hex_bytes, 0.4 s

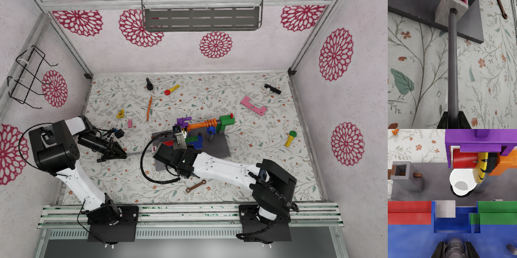R -67 780 290, -12 78 62, 98 0 19, 17. L -329 866 288, 76 61 -21, 17 -50 -85, 10. Camera 905, -1 90 44, 100 2 0

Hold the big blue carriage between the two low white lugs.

800800800800800800FFF83A80182D800800800FFF
